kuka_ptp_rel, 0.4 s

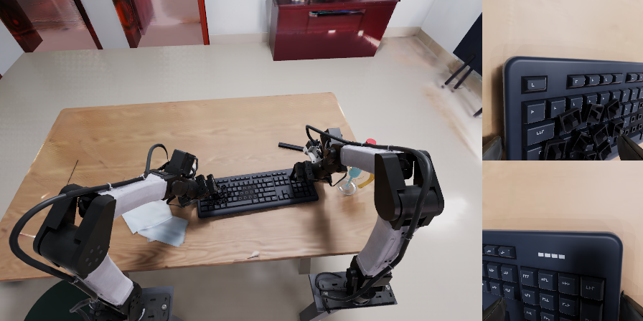R joints 1 104 61 -30 -21 2, 372 -242 34, 27 37 -89, 9 -93 -36, 92. L joints -26 97 53 -18 14 -41, 329 110 48, 32 -41 -85, 13 -87 47, 92. Camera -122 11 798, 61 -4 -79, -7 -100 -1

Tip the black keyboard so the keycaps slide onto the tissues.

R: PTP_REL {A1 3.54, A2 -0.94, A3 3.82, A4 -3.10, A5 0.47, A6 2.61}
R: GRIP(91.8)
L: PTP_REL {A1 3.59, A2 -2.26, A3 2.39, A4 -4.80, A5 2.00, A6 2.37}
